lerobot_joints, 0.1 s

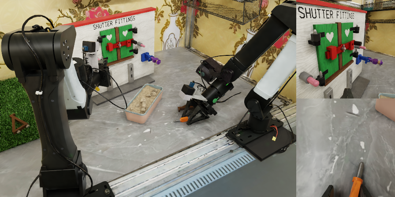R joints 16 74 13 -5 -45 -56, 150 -133 17, 6 75 -65, 99 -10 -3, 33. L joints -25 100 27 80 22 -2, 362 78 195, 70 -71 10, -71 -70 -1, 0. Camera -355 291 545, 73 -39 -56, -47 -88 0
{"right_j1.pos": 16.4, "right_j2.pos": 74.2, "right_j3.pos": 12.7, "right_j4.pos": -4.8, "right_j5.pos": -44.6, "right_j6.pos": -55.7, "right_grip.pos": 36, "left_j1.pos": -25.3, "left_j2.pos": 100.4, "left_j3.pos": 26.9, "left_j4.pos": 79.6, "left_j5.pos": 21.6, "left_j6.pos": -1.7, "left_grip.pos": 0}

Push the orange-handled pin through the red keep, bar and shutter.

{"right_j1.pos": 16.5, "right_j2.pos": 74.9, "right_j3.pos": 13.0, "right_j4.pos": -3.2, "right_j5.pos": -42.7, "right_j6.pos": -55.2, "right_grip.pos": 37, "left_j1.pos": -25.3, "left_j2.pos": 100.4, "left_j3.pos": 26.9, "left_j4.pos": 79.6, "left_j5.pos": 21.6, "left_j6.pos": -1.7, "left_grip.pos": 0}
